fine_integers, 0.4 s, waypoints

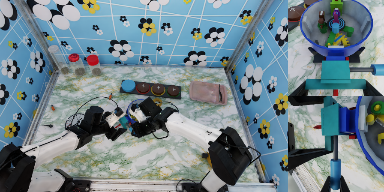R 227 14 103, -1 58 -82, 50 -70 -50, 13. L 280 89 89, 47 -62 -63, -80 -60 -1, 79. Camera -93 -31 884, 56 1 -83, 2 -100 1
22747,1394,10297,-24500,-6589,-2015,1314,27952,8853,8872,22674,-11487,10811,7928

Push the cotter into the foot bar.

23898,2280,10236,-24491,-6622,-2068,0,27978,8868,8874,22547,-11464,10789,3844
